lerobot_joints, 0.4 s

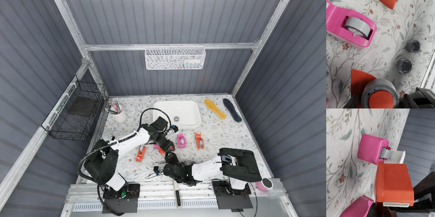R joints 82 103 39 24 55 -65, 188 41 82, 87 32 -38, 30 27 91, 9. L joints -41 89 60 -38 27 9, 212 23 111, -6 -57 -82, -81 -45 37, 53. Camera -121 66 886, 63 0 -77, -2 -100 -1
{"right_j1.pos": 81.6, "right_j2.pos": 102.7, "right_j3.pos": 38.9, "right_j4.pos": 24.0, "right_j5.pos": 55.0, "right_j6.pos": -65.2, "right_grip.pos": 9, "left_j1.pos": -40.6, "left_j2.pos": 88.8, "left_j3.pos": 60.5, "left_j4.pos": -38.1, "left_j5.pos": 27.4, "left_j6.pos": 9.0, "left_grip.pos": 56}

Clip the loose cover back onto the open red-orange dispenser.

{"right_j1.pos": 81.6, "right_j2.pos": 102.7, "right_j3.pos": 38.9, "right_j4.pos": 24.0, "right_j5.pos": 55.0, "right_j6.pos": -65.2, "right_grip.pos": 0, "left_j1.pos": -37.1, "left_j2.pos": 87.9, "left_j3.pos": 69.6, "left_j4.pos": -52.0, "left_j5.pos": 25.8, "left_j6.pos": 13.9, "left_grip.pos": 57}
